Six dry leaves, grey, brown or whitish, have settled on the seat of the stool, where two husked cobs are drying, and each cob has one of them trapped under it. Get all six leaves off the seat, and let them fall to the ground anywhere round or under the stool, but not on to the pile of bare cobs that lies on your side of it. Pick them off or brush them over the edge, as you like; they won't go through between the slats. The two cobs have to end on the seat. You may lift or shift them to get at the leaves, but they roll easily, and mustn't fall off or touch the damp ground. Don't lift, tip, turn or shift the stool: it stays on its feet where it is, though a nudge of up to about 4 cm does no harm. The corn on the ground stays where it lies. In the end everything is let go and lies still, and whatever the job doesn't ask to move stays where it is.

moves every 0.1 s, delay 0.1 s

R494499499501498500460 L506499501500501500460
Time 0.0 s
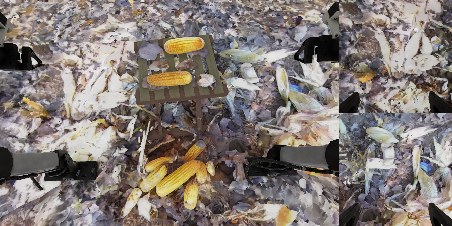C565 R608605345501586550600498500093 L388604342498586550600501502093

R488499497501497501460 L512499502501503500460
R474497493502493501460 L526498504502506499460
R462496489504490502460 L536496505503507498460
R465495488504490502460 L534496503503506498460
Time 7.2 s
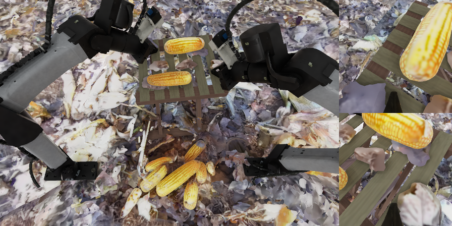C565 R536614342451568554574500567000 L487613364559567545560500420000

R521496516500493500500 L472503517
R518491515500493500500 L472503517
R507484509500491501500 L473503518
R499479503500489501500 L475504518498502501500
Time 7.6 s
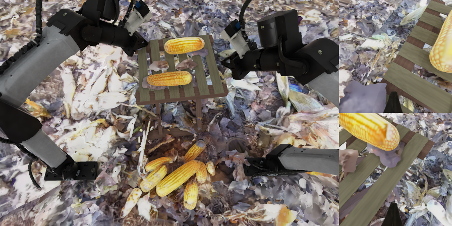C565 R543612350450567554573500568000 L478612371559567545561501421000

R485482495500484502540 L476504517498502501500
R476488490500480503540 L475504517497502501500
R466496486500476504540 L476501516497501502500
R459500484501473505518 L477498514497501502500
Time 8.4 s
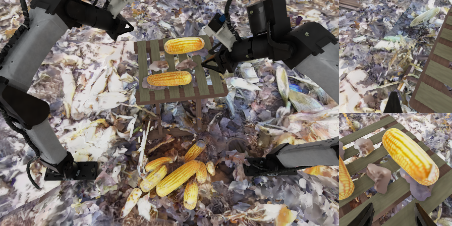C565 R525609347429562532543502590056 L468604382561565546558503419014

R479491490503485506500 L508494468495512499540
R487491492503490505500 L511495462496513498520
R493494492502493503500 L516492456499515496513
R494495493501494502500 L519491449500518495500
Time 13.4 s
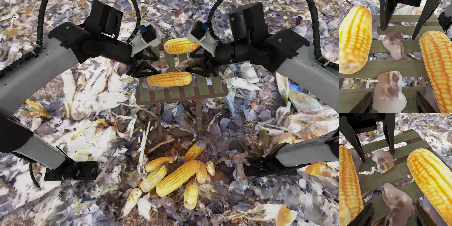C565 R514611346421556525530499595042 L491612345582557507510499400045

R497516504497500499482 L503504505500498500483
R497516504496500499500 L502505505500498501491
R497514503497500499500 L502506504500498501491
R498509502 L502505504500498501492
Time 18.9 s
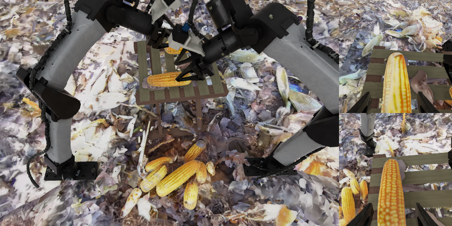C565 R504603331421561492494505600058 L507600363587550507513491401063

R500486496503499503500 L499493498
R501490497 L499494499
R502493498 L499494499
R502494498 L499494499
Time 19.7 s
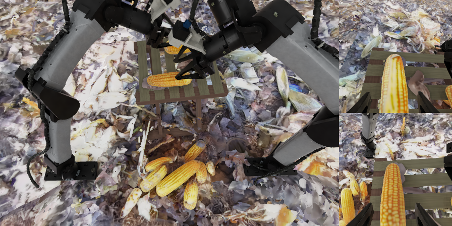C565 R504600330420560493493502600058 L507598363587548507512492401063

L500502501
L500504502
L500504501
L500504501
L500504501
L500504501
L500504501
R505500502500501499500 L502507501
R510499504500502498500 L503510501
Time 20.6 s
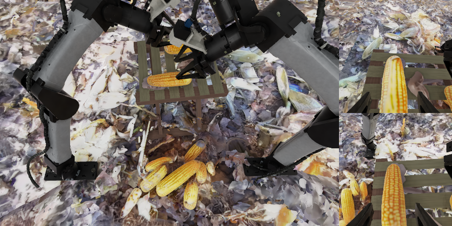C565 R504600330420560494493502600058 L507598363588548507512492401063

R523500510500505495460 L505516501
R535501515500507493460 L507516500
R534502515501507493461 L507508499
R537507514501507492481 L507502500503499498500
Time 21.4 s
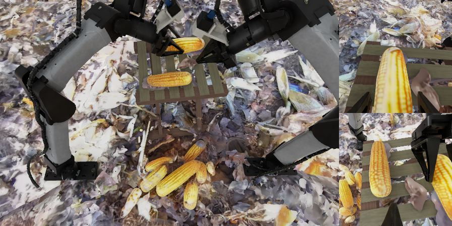C565 R522601338426567504507502600000 L510608362587549505511490401063

R531521511499506491500 L503503502502498499500
R526520509499505492500 L502502501
R521515508500504494500 L502498501
R511510503500501496500 L501495501503499499460
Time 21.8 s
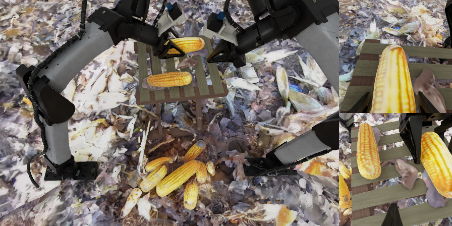C565 R529604342430571507512502599000 L511611362587549505512489401063

R507508501500501496500 L500494501503499499460
R505507499500501497500 L500495500502499500460
R505506500499501497500 L499495501502499500460
R505506500 L499495501502499500460
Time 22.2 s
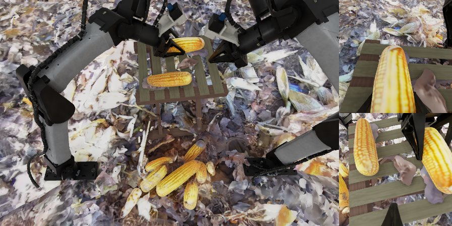C565 R530605341430571507512501599000 L511611362587549506512490401047

R504506501 L499495500
R503505501 L499495500
R503505501 L499495500
R502504501 L500496500
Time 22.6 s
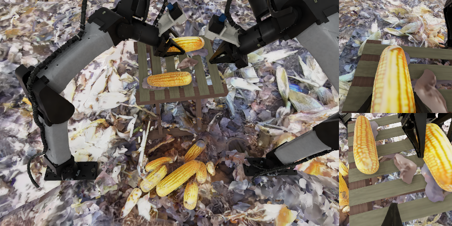C565 R530606341431572507512501599000 L511610363587549507513491401047

R502503501 L500492500
R501501500 L500488499
R500500500 L500483500
L500484500500500499490
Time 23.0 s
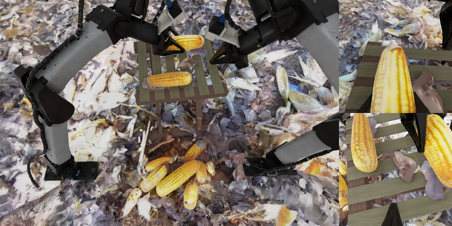C565 R531606341432573507512502599000 L511606362587548508513492401047

L495493501499496500490
L491504502497492502490
L483509503496484502490
L479502504498479500490
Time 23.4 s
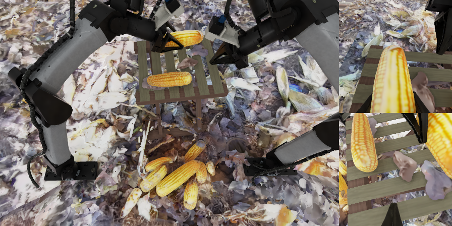C565 R531607341432573507512502599000 L508606361585551512519491402047

L479494505501475498490
L483488508503473497490
L488490511504471497490
L490495513502470498490
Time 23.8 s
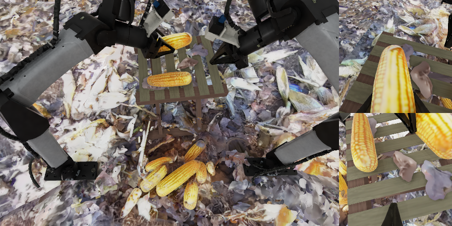C565 R531607341432573507512502599000 L500604359579552532542491410047

L491499515501469498490
L490500516501468498490
L490500515501468498490
L490498515502467498490
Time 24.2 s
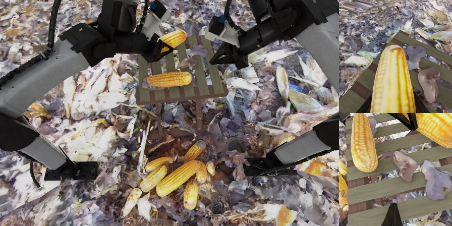C565 R531607341432573507512502599000 L498605359567553551564492424047

L491496514502467498490
L490497514502466498490
L489498514502466498490
L488499514501466499490
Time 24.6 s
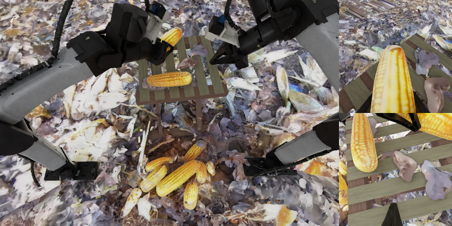C565 R531607341432573507512502599000 L497604359551552568582493444047

L490500515501465500490
L492506515500465501490
L491514513499465503490
L489517511498465504490
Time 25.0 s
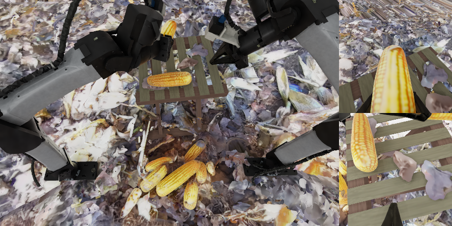C565 R531607341432573507512502599000 L496600361531550581595491469047

L487518510498468504490
L486518509499470504490
L486522506499476505490
L487523506500482506490
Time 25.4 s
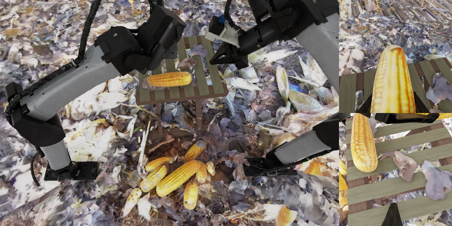C565 R531606341432573507512502599000 L495601362511551585599489494047

L490523505500488507490
L493520505500491506490
L496518505500493506490
L498518505500495506490
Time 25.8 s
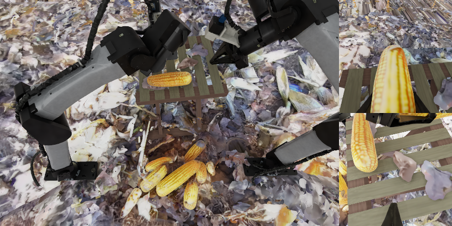C565 R531606341432573507512502599000 L493603362505552586599489501047

L499518505500496507490
L500517506500496507490
L499517506500496507490
L500515505500497506490
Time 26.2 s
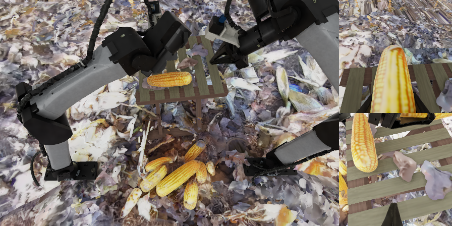C565 R531606341432573507512502599000 L493605363502552585600492503047

L499507502501498503490
L498499501
L498497500
hold
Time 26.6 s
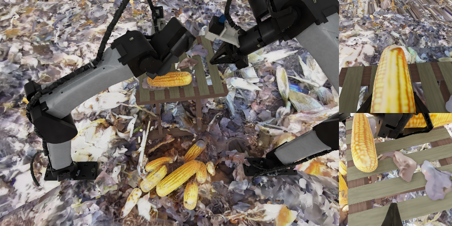C565 R531606341432573507512502599000 L493607363498552586600496505047

hold
hold
hold
L500497499
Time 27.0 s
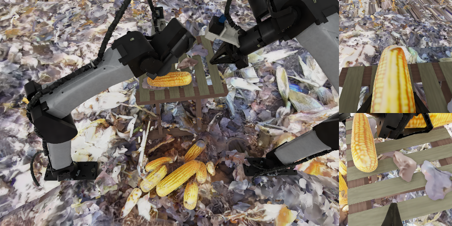C565 R531606341432573507512502599000 L493608363498552586600496505047

L500497499
L500497499
L499497499
L499496499
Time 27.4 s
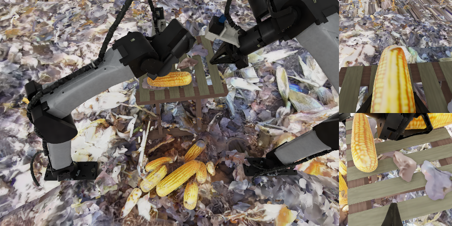C565 R531606341432573507512502599000 L493608363498551586600496505047

L499496499
L499497499
L500500499
L501504500
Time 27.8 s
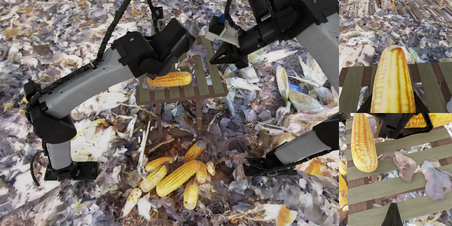C565 R531606341432573507512502599000 L493607363498551586600495505047

L501509500
L502510500
L502509500
L502505501
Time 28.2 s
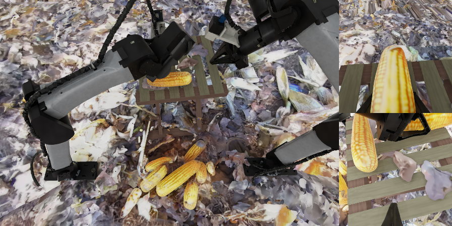C565 R531606341432573507512502599000 L492610363498552586600496505047

L502502501
L501500501500500499514
L501500501500500500514
L501501500499500500513
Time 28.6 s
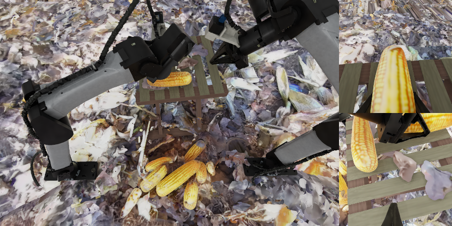C565 R531606341432573507512502599000 L493610363499551586600495505059

L501502500
L501503500
L501503500
L500504500
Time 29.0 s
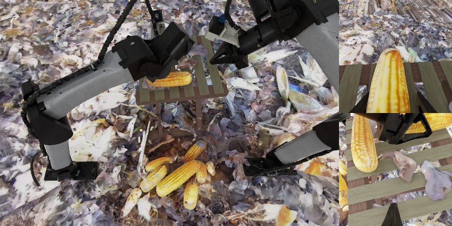C565 R531606341432573507512502599000 L493609363499550586600493505060

L500504500
L500498499
L500492499
L498482496
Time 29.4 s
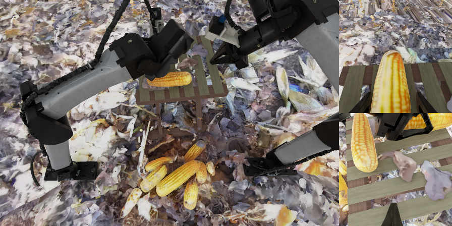C565 R531606341432573507512502599000 L492605363499550587600492505060

L495480492497502503500
R495500500 L484484490495505506534
R490500499 L474490489493508508534
R489500500 L474497490492508509519
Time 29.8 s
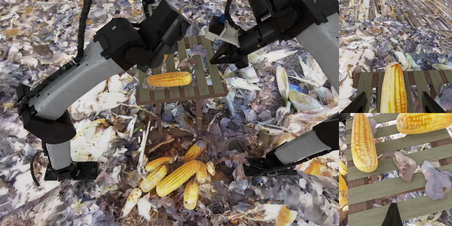C565 R531606341432573507512502599000 L489596360502550586600492503092

R479501500 L466495491492510507500
R472502502 L460496493493512506500
R465504503 L456501494491514507500
R475505506501503499500 L473500496494512504500
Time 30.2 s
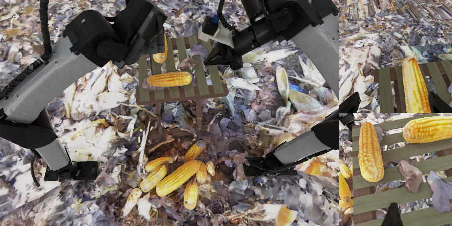C565 R523605339431572505509502600000 L475594357504557582600498496093

R477508507501504499500 L479503497495513502500
R477509508501504499500 L478513496494514504500
R473512506501503498500 L474517496492515505500
R477518507500503498500 L473510498494513503500
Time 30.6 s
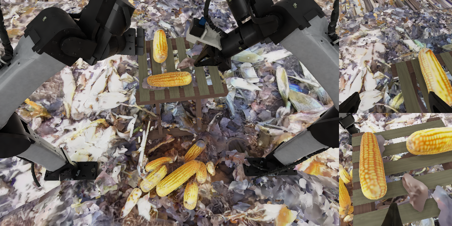C565 R516606338431572505510502600000 L464595356509563577599501488093

R484521508501504498500 L479507497496513501500
R492520509501504499500 L491508497497512501500
R495519507501503499500 L500508499498510500500
R497512506503503500500 L507506501499507500500
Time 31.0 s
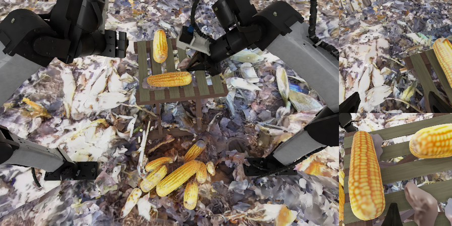C565 R513612339432573504511504599000 L456595355514565575598501481093

R498507505503502500500 L508506502499505500500
R499504505503502501500 L506504502500504500500
R500501506503503501500 L506504502500503499500
R502503511503505501500 L505504503500503499500
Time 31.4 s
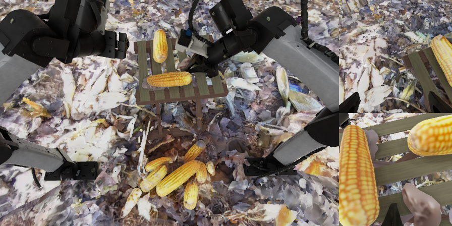C565 R512614340432573505511503599000 L457596355516566574598501478093

R504504517503507501500 L504503502
R507503524503510501500 L502501502
R510503530502513501500
R513503533502515501500
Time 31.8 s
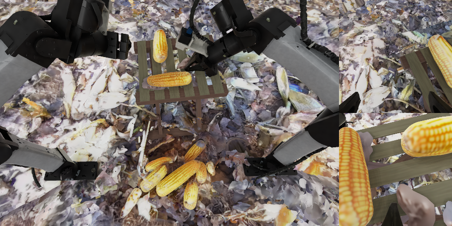C565 R513614343431572510517503599000 L459597356518565574597501476093

R514504533502517501500
R514505532502517500500
R516504531502518500500
R519503533502520500500
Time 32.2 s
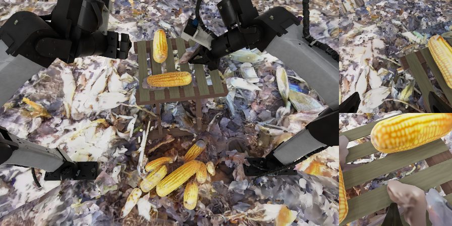C565 R516614351431570519529503596000 L459597356518565574597501476093

R519503533502520500500
R521503533502519500500
R521503533502517500500
R521503532502514500500
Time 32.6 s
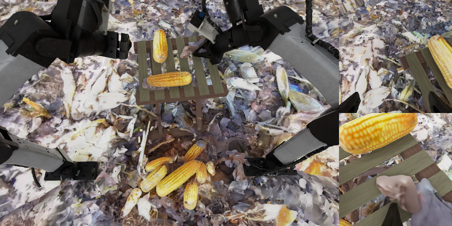C565 R521614359435569530544503590000 L459597356518565574597501476093

R521503531502512500500
R519504531502510499500
R518505531502508499500
R517505532502508499500
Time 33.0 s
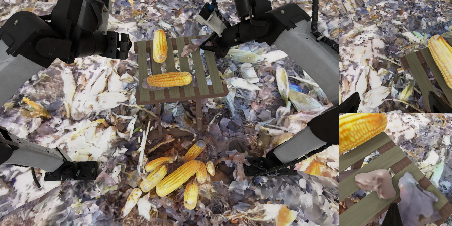C565 R528614366437569536552502585000 L458597356518565574597501476093

R518505532502507499500
R518506532501506499500
R518506532501506499500
R518507530501505499500
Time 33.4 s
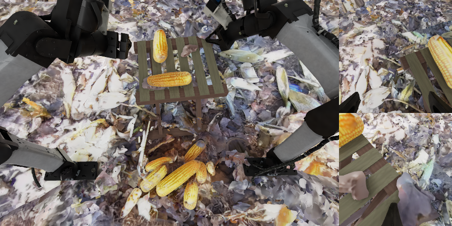C565 R533613375439568541557502582000 L458597356518565574597501476093

R518506527501504499500
R518504527500503498500
R517502526
R514495522
